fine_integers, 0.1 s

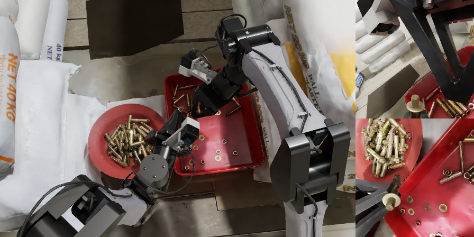R 404 -99 248, -9 50 -86, 62 -65 -44, 36. L 402 -43 234, 93 -37 0, -32 -80 -51, 9. Camera 52 -21 934, 44 -3 -90, -10 -99 -2
40390,-9899,24824,-24595,-8891,-1222,3580,40155,-4343,23365,-19289,9425,-21436,897

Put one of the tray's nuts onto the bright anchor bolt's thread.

40050,-11681,24527,-26558,-7136,-1347,3634,40165,-4318,23365,-19290,9407,-21427,0
